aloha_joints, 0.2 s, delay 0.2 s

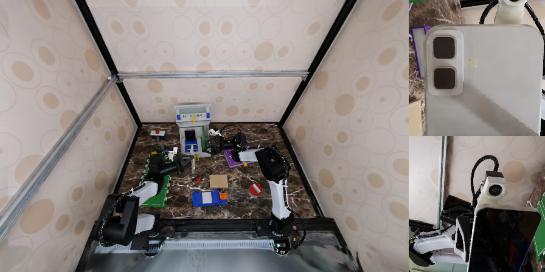R joints 26 126 71 74 -75 98, 360 46 215, -19 98 10, 18 13 -98, 92. L joints -7 74 21 40 55 -73, 288 128 186, 45 -88 -12, -6 -16 99, 71. Camera -130 60 887, 64 -1 -76, -1 -100 0
[-0.125, 1.287, 0.371, 0.698, 0.952, -1.274, 0.75, 0.445, 2.198, 1.244, 1.297, -1.305, 1.706, 0.97]

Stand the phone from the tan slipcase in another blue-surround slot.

[-0.141, 1.273, 0.381, 0.799, 0.980, -1.288, 0.63, 0.445, 2.198, 1.245, 1.297, -1.305, 1.706, 0.97]
